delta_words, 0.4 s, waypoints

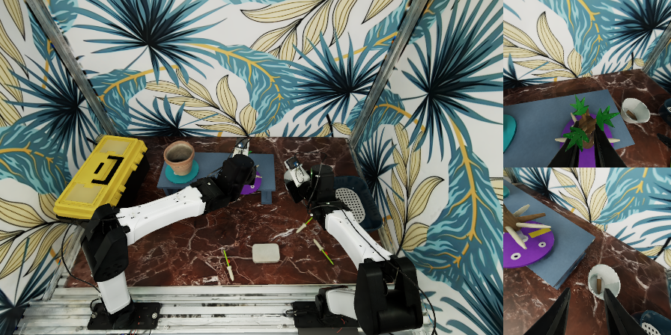R 158 699 510, -33 50 80, 84 -24 49, 45. L -9 627 528, 20 37 91, 98 0 -22, 15. Camera 882, 2 78 62, 100 -2 0

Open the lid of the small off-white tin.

R left 16 down 9 near 25 tipnear 4 ccw 4 tipleft 4 open 1 L right 0 tipaway 0 close 15
